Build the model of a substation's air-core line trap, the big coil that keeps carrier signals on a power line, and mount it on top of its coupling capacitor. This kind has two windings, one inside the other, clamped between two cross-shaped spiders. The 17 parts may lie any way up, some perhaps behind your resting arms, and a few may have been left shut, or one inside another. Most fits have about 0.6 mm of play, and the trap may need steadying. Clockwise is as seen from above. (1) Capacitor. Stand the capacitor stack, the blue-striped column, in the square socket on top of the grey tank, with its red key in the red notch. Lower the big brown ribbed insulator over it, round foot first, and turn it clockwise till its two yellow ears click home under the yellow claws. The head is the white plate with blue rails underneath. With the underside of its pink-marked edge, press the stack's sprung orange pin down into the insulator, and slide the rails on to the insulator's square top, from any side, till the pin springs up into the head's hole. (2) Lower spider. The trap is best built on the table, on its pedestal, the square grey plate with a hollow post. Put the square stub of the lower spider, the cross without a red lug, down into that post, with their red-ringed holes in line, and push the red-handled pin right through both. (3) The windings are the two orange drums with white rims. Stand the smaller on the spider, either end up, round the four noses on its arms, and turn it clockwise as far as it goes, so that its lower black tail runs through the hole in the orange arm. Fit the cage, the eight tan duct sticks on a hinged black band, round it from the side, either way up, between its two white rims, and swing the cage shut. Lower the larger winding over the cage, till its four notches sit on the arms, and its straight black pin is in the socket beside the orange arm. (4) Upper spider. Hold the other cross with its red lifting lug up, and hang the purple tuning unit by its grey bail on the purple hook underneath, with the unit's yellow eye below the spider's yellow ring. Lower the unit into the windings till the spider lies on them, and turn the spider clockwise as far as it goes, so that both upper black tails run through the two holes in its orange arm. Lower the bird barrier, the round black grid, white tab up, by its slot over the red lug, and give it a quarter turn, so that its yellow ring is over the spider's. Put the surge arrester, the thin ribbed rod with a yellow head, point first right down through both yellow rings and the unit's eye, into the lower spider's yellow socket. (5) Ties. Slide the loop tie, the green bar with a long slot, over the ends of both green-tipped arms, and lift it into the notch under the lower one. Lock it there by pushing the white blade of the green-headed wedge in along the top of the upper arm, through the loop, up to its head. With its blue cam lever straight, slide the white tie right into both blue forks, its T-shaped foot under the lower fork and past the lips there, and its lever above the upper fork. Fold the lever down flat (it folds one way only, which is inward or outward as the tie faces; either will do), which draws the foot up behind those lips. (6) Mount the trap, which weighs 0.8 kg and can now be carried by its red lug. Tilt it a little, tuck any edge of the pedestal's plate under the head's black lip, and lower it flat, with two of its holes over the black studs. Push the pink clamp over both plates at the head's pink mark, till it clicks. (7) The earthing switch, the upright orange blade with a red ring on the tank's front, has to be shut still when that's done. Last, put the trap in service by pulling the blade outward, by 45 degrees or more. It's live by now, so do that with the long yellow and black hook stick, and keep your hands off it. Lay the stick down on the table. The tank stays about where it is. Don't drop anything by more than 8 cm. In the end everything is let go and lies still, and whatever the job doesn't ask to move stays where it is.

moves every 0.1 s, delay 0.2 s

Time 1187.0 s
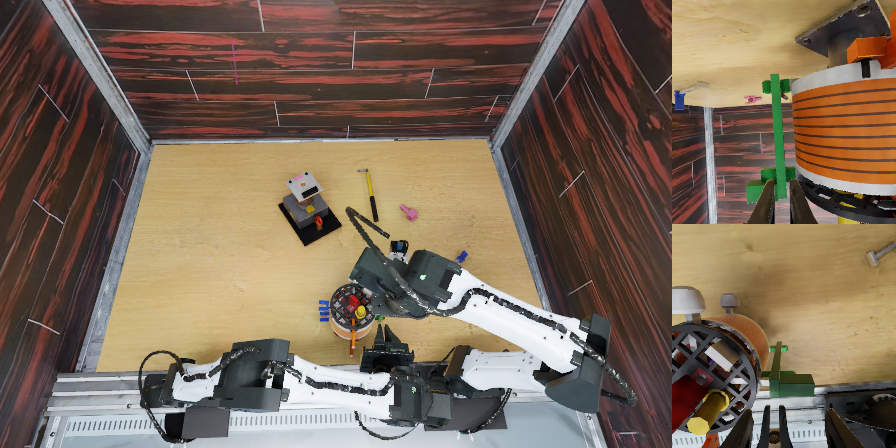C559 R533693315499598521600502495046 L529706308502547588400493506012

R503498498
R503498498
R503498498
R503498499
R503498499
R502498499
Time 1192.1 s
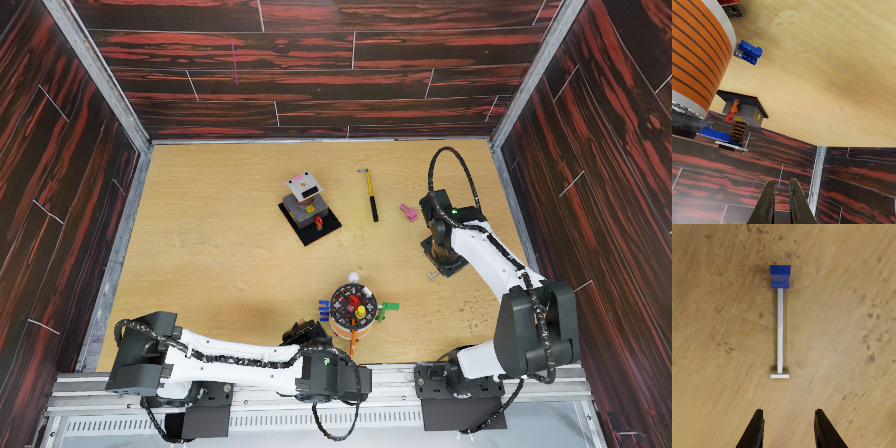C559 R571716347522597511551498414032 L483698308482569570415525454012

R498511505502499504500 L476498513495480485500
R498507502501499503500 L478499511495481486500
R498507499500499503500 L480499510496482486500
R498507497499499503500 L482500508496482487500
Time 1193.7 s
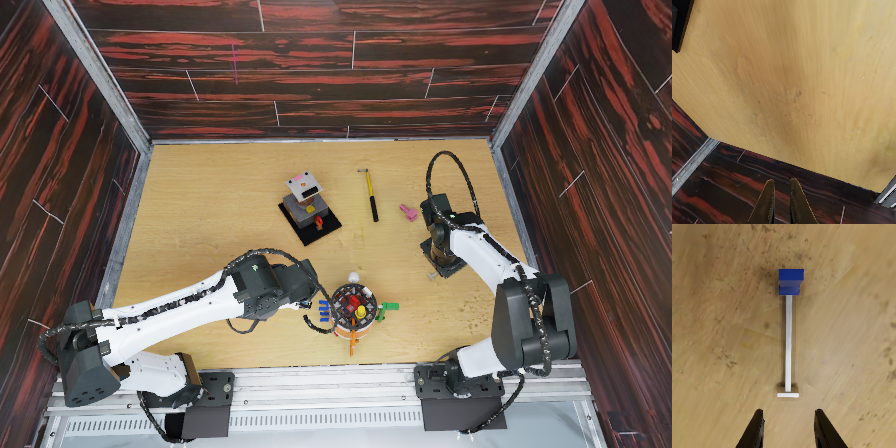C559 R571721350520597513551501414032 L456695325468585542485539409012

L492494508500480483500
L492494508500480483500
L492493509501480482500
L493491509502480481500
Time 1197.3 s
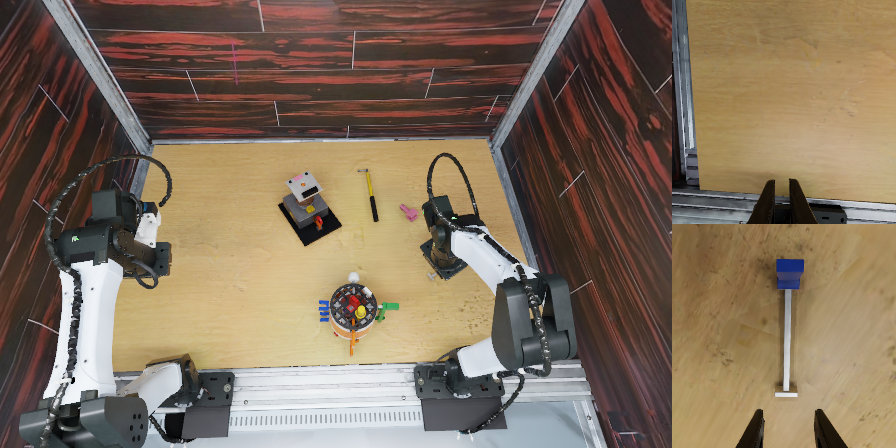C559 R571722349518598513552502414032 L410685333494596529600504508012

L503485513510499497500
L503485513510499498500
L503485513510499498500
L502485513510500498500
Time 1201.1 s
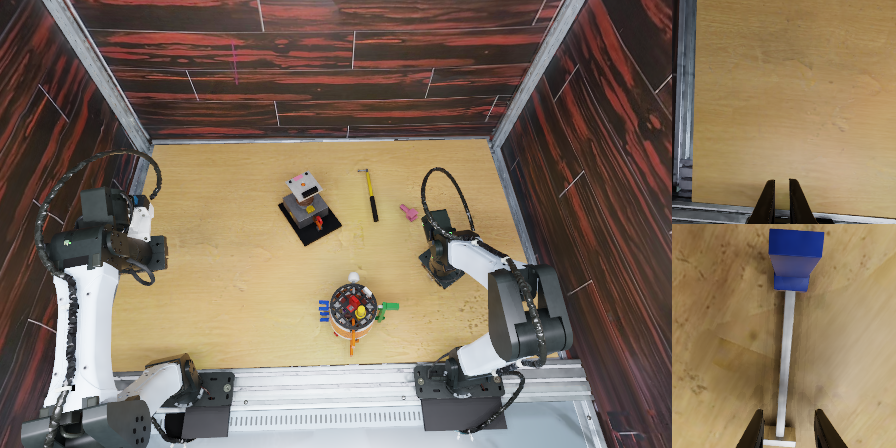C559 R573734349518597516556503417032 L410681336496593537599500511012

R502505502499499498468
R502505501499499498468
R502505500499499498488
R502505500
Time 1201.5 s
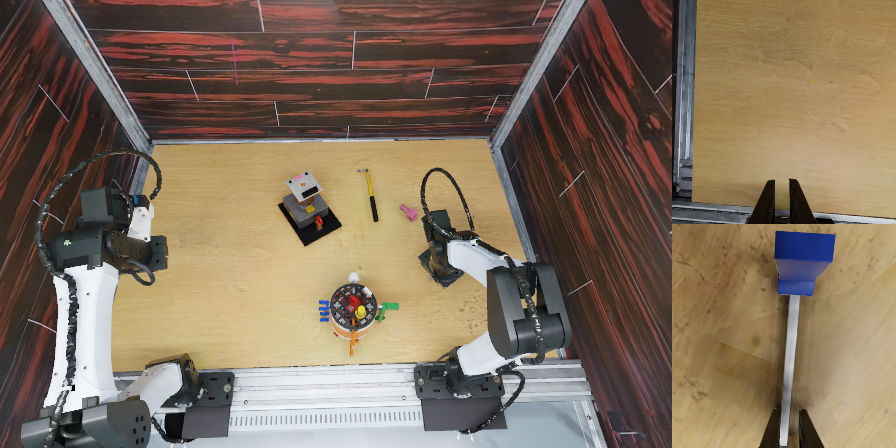C559 R573735350518597517556504417009 L410681336496593537599500511012

R502505500
R502505500
R502505500
R502505500
R502505500
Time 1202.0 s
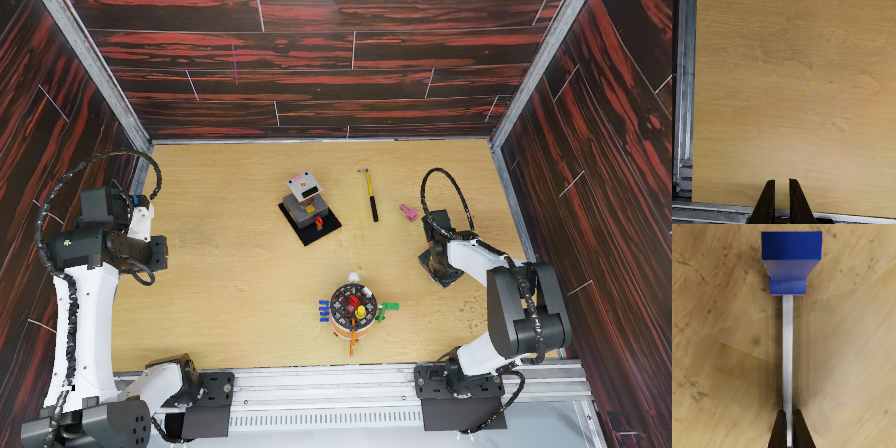C559 R573735350518597517556504418005 L410681336496593537599500511012

R502504500
R502505500
R502504500
R502505500
R502505500
R502500501 L509493507501500497487
R501496501500500499496 L518486513502500494487
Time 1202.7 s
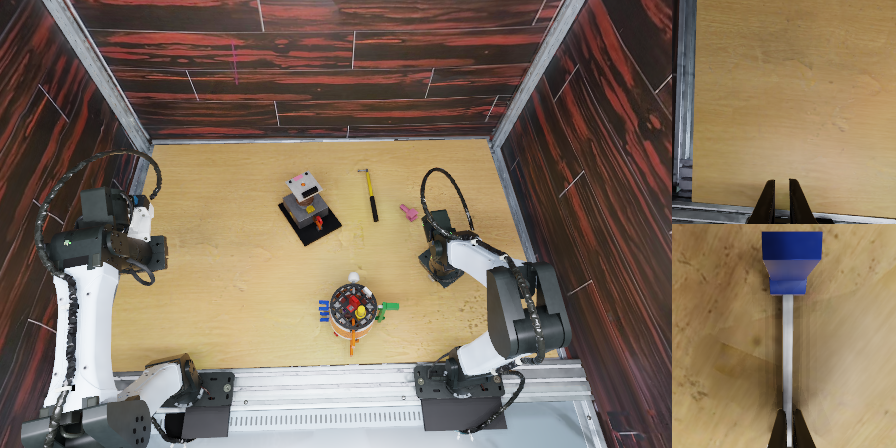C559 R573735350518597517557504418005 L410681336496593537599500511012

R500492502 L530484519502499490500
R500488501 L538490520500499487500
R500484502 L541495519498497485500
R499484503 L528499512497497489500
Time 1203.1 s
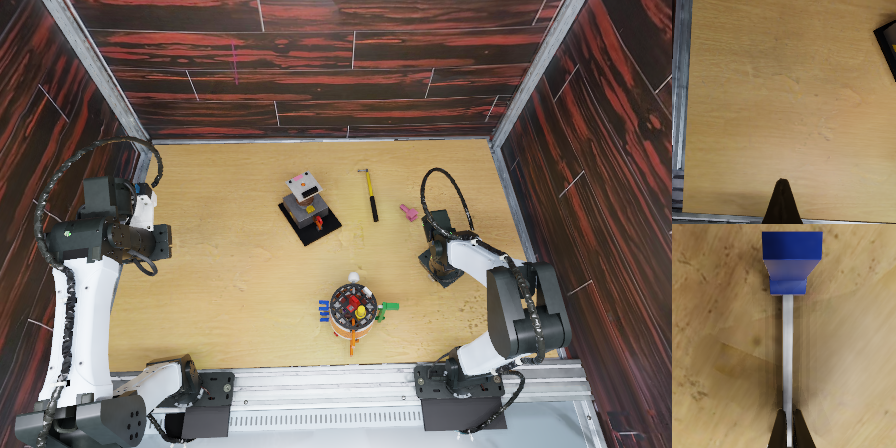C559 R573735350518597517557503418005 L415676342500591542599495510000

R498477504502499500496 L530498512497496489500
R497471504 L534497513498497488500
R496465504503499501496 L543496516498497486500
R496470504 L533498513498497489500
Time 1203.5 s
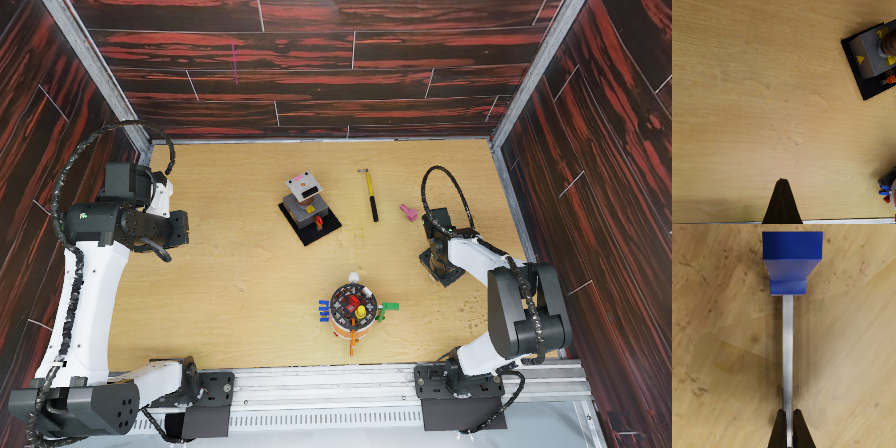C559 R573732349519597515557502418005 L425674347510591541598484512000

R488473503502496505496 L534498512497497489500
R480475504501493508496 L537498511497497488500
R472472507502491511496 L545498512496498487500
R474474507503492511496 L535500509497498489500
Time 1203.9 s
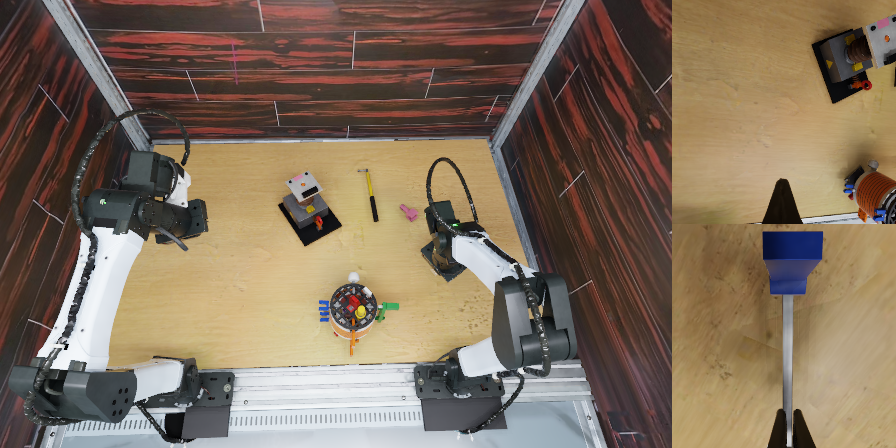C559 R572726351518597518558504418005 L436673351520589540595473514000

R471476505503491512496 L536500508496498490500
R468478504503490514496 L539500506495498489500
R462476505504489516496 L547499506494499488500
R468478506504491514496 L537501504495499490500
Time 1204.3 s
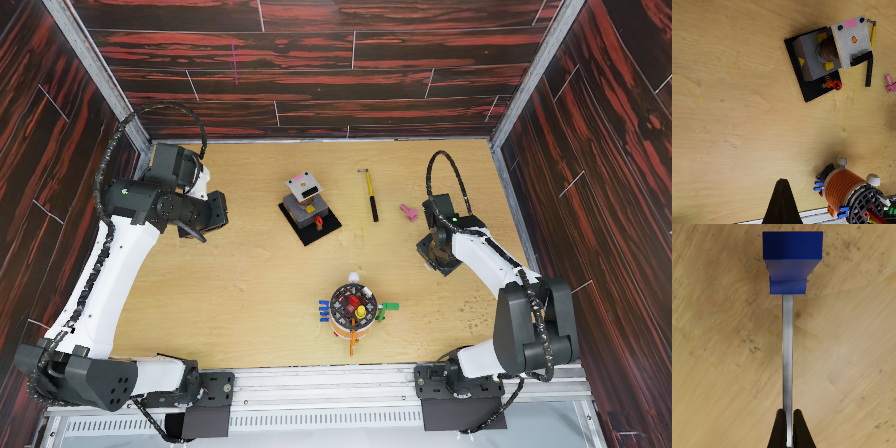C559 R567721353509598520563510423005 L447672354529588538592463516000

R467477505505490514496 L537502502495498491500
R466477505505489514496 L540501500494498490500
R461474505506488516496 L548501499493499489500
R467475506506490514496 L537502500494499491500
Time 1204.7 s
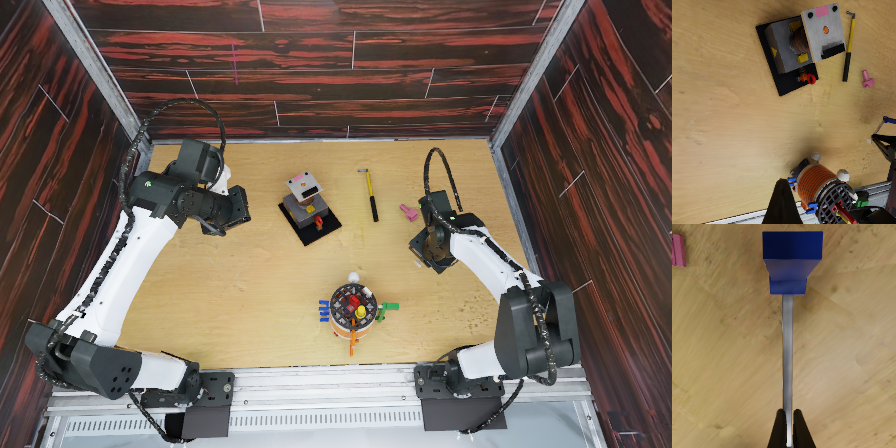C559 R559718353497598522567518428005 L459672355537586534588456518000

R466474506506490515496 L537503498493498492500
R464473506507488516496 L539504496493499492500
R459470506507487517496 L547504494492499491500
R452465506509484519496 L548507493491500491500
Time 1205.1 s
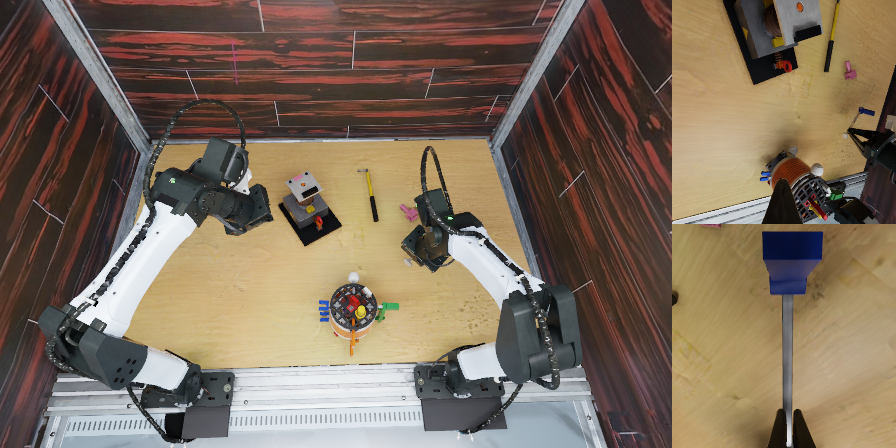C559 R552716353486596522571525435005 L471672355544585530583449522000

R447462506510483522496 L546507493491499491500
R456466505509485519496 L534505495493499493500
R456464503509485520496 L526506496495499495500
R453461502510483521496 L520506497496499496500
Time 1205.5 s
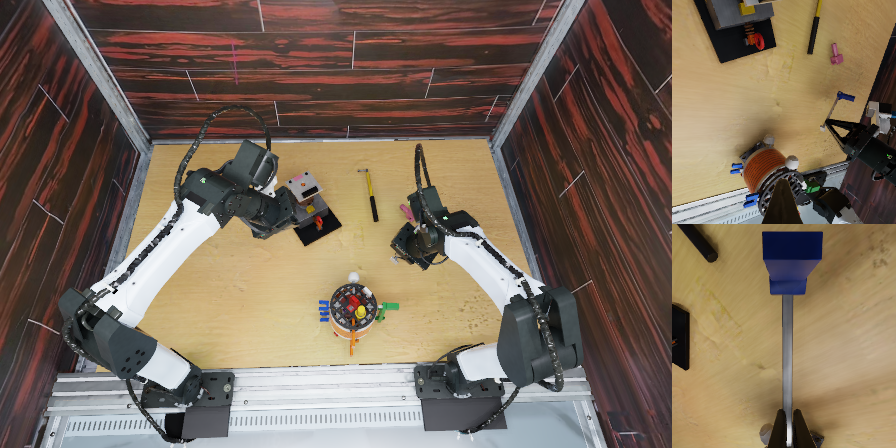C559 R541711353471593522575537445005 L484674353551583523579445525000

R458463502510485519496 L516506498498500497500
R455459500510484520496 L512506498
R453457498510483521496 L507507498
R459459499510485519496 L505508498
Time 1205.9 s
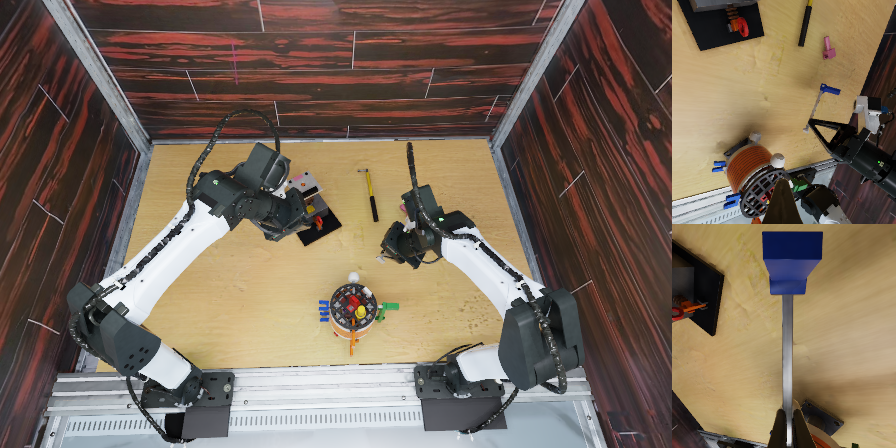C559 R532707352457588520575548455005 L489674353554581522576442528000

R457457496510483520496 L504509497497501501500
R455455493511482522496 L504509496497502501500
R460457494510484520496 L504509496497502501500
R458455491510483521496 L504508496498502501500
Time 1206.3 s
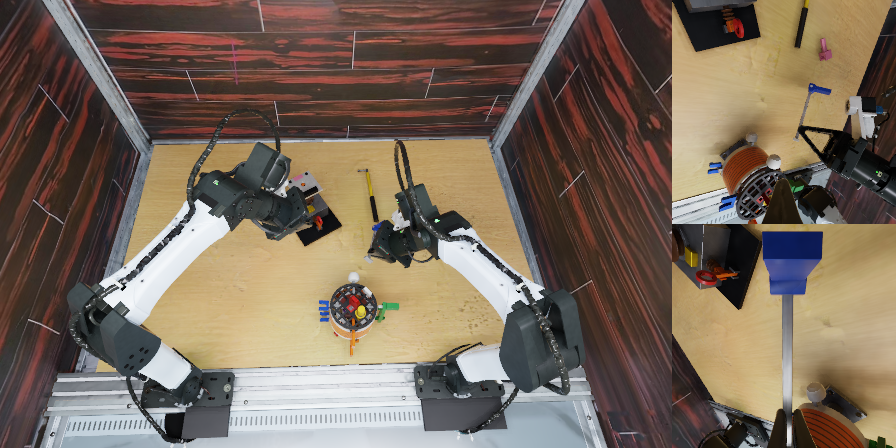C559 R523703350444581517574558465005 L490674353554581523576441528000

R456453489510481522496 L504508496
R461455490510483520496 L503508496
R460454488510483521496 L503508496
R462456487510483520496 L503508496
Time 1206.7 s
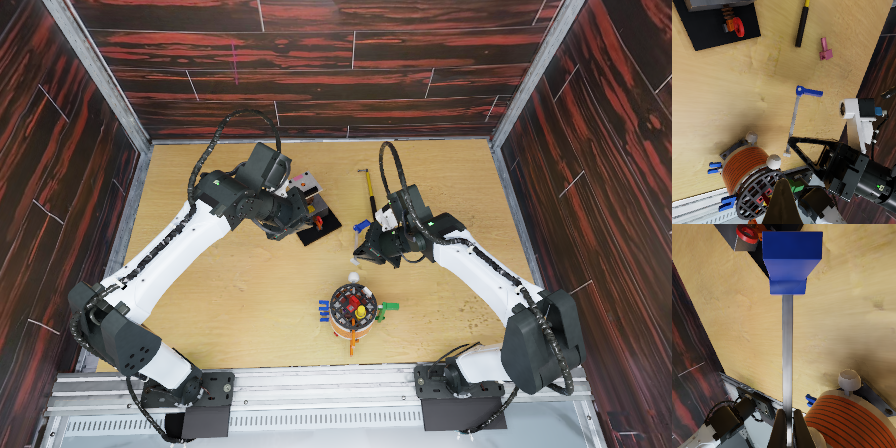C559 R514698346433573511570568476005 L490674353555581523576441528000

R463457486510484520496 L503508496
R466459487509485519496 L503508496
R470462489508487517496 L503508497
R473466489507488515496 L502508498
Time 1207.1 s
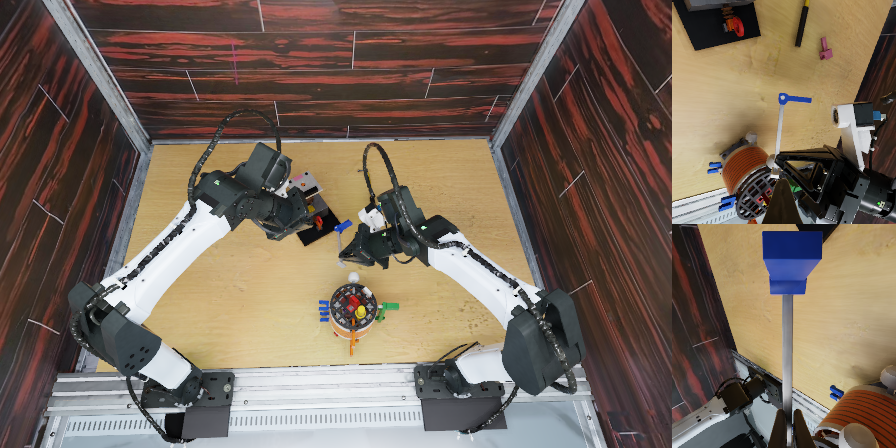C559 R506693343424565505564576487005 L490674353555581522576441528000

R476469489506489514496 L501507499
R480471491505491513496 L500505499
R481474493504493512496 L500504498
R482477493503493511496 L500504498
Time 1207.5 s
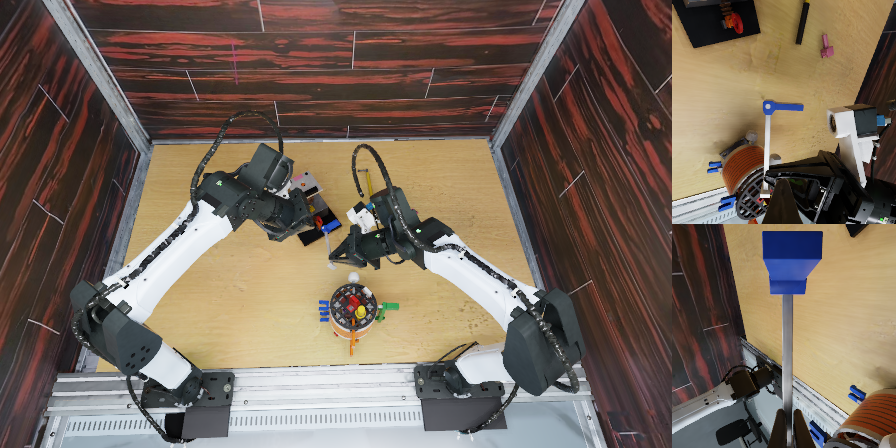C559 R500690340419559501559580494005 L491675353555581521576441528000

R482480493503494510496 L500504499
R482482493502494509496 L500503499
R485484493502495508496 L500503499
R488485494501495508496 L500503499
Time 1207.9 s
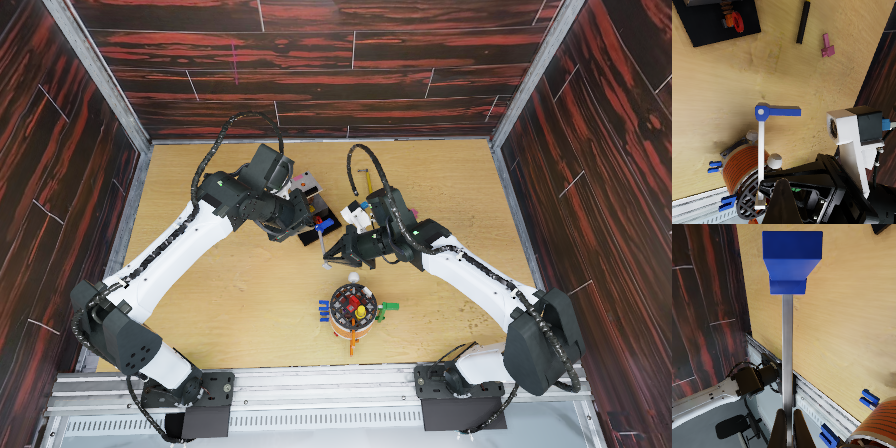C559 R497688340417556501556583498005 L491675353554581521576442528000

R491485496501496507496 L500503499
R491485496501496507496 L500503499
R492485496501496507496 L500503499
R492485496501496507496 L500503499
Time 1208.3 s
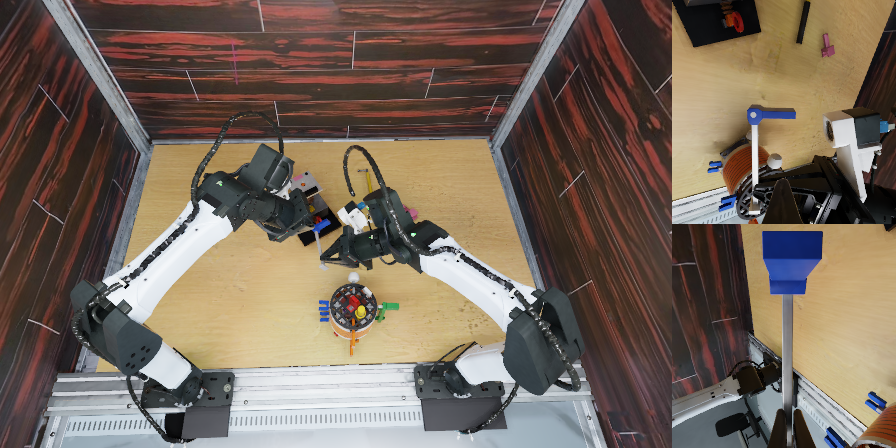C559 R496688339417555500555583499005 L491675353554581521576442528000

R492486495500496506496 L500502499
R492486495500496506496
R492486495500496506496
R492486495500496506496
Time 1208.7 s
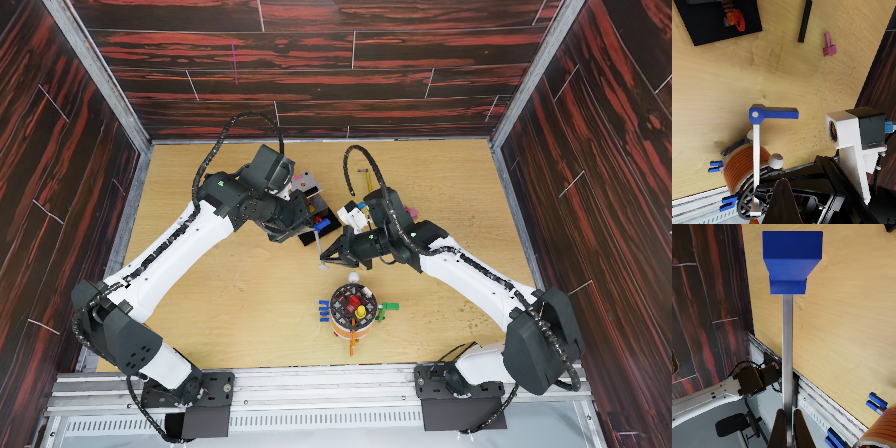C559 R496688339416555500555584499005 L491676353554581521576442528000

R492485495501496506496
R492485495501496506496
R493486496501496506496
R493486497501496506496
R494486497501497506496
R494486497501497506496
R494487498501497505496
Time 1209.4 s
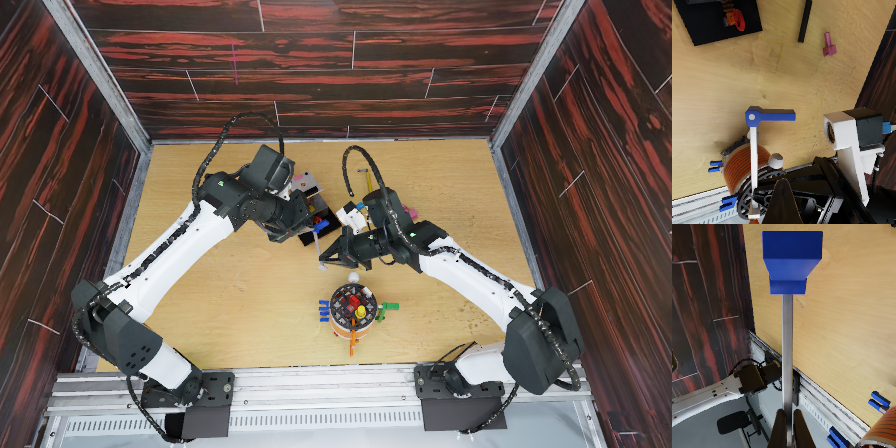C559 R495688339416554499554584499005 L491676353554581521576442528000

R494487497501497505496
R495487497501497505496
R495487497501497505496
R495487497501497505496
R495487497501497505496
R495488497501497505496
R495488498502497505496
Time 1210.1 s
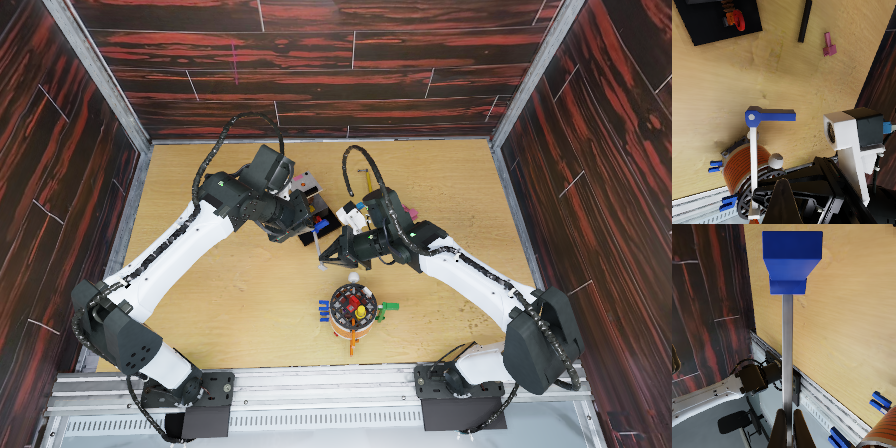C559 R495687339416554499554584499005 L491676353554581521576442528000

R496490499502498504496
R497491500502499503496
R497492500502499503496
R497492500
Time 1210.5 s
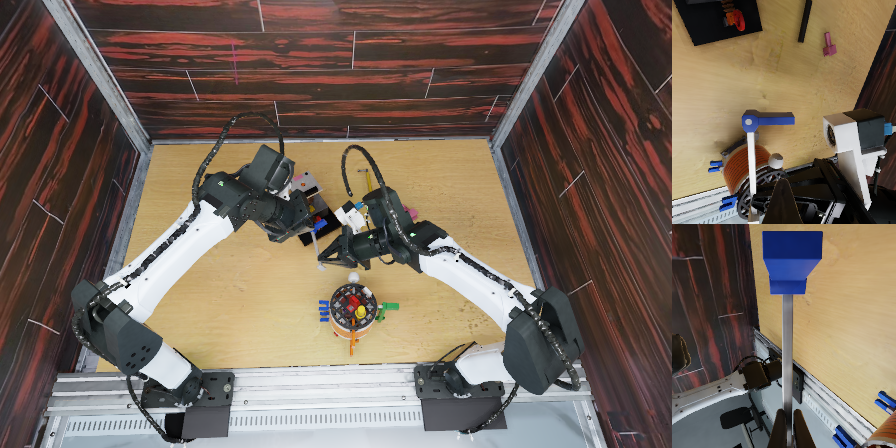C559 R495686338415552498552585499005 L491676353554581521576442528000

R498492499
R498493499
R498493499
R498493499
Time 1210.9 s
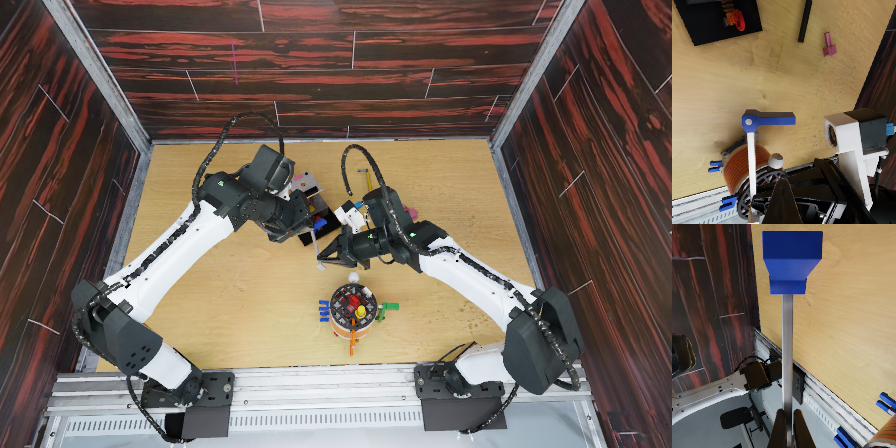C559 R494686338414552498552586500005 L491676353554581521576442528000

R498493499
R498493499
R498494499
R499495499
R499495499
R500496499
R500496499
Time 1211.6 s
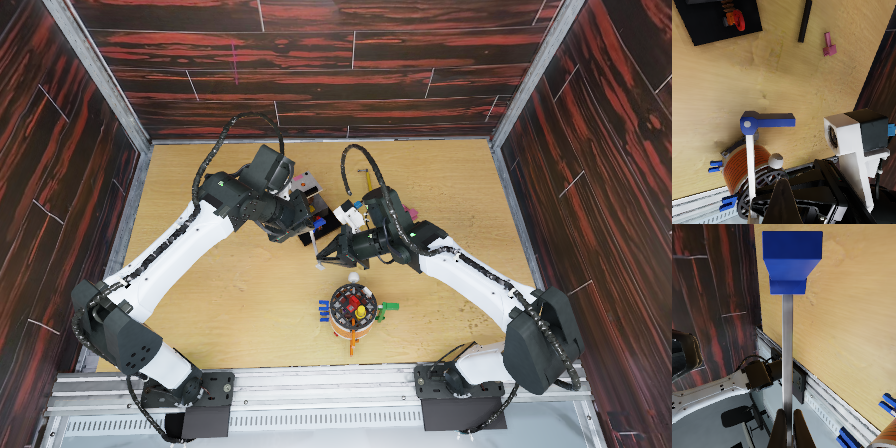C559 R494685338414551497551586500005 L491676353554581521576442528000

R500496499
R500496500
R500496500
R500496499
R500496500
R500496500
R500496500
R500496500
R500496500
R500496500
R500496500
R500496500
R500497500
R500498500
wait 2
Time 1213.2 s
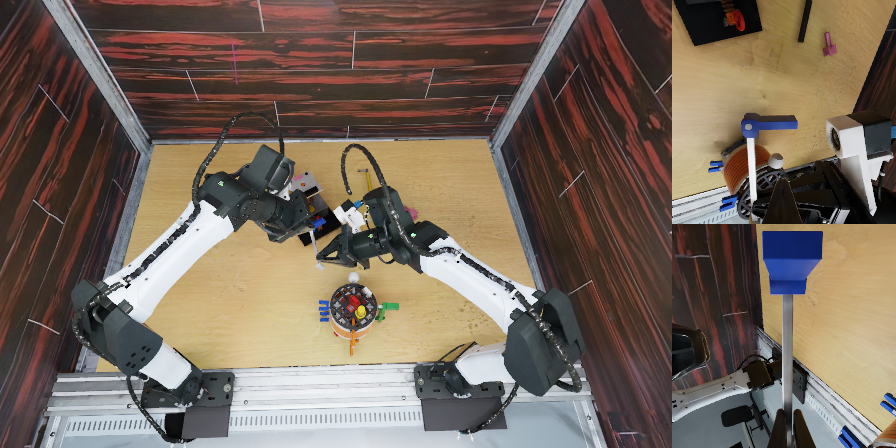C559 R494685338414550498550587501005 L491676353554581521576442528000

hold
L504508504
L508515507
L512520509501501500500
L514519511
L512510514504500498500
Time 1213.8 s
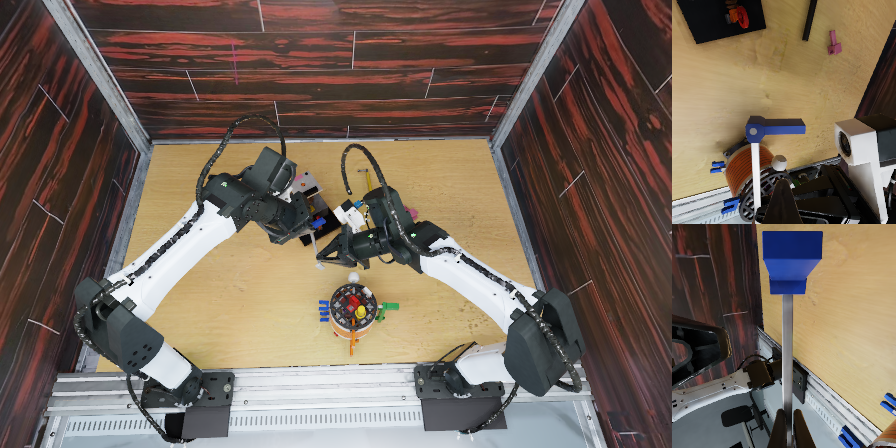C559 R494685338413550498550587501005 L492679352553583519577444529000

L510504517504499498500
L506498521504498498500
L504496524504499498500
L501491526505499497500
